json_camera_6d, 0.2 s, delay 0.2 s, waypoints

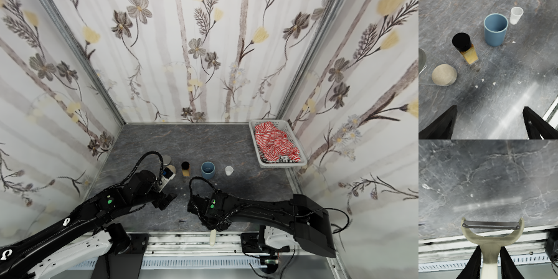R 25 364 648, 0 64 77, 99 12 -10, 22. L -182 223 659, 45 13 88, 71 55 -45, 88. Camera 804, 1 -63 -77
{"right": {"position": [0.025, 0.364, 0.648], "rotation": [0.153, -0.762, 0.629, 0.988, 0.118, -0.097], "gripper": 0.022}, "left": {"position": [-0.182, 0.223, 0.659], "rotation": [0.540, -0.827, -0.156, 0.708, 0.547, -0.446], "gripper": 0.088}}

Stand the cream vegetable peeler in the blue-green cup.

{"right": {"position": [0.025, 0.362, 0.643], "rotation": [0.163, -0.756, 0.634, 0.987, 0.123, -0.107], "gripper": 0.000}, "left": {"position": [-0.183, 0.222, 0.658], "rotation": [0.525, -0.835, -0.168, 0.715, 0.539, -0.445], "gripper": 0.088}}
